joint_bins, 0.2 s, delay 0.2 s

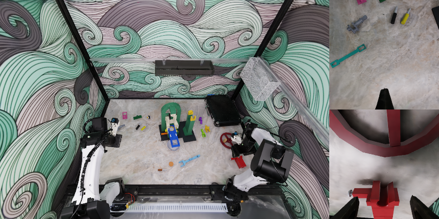R joints -27 92 55 -60 4 -36, 204 -420 44, -12 -2 -99, 16 -99 0, 73. L joints 11 59 59 -64 9 17, 234 324 190, 46 -7 -88, -14 -99 0, 0. Camera -126 57 887, 64 0 -76, 0 -100 0

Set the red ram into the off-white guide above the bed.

128 128 128 128 128 128 203 128 128 128 128 128 128 0
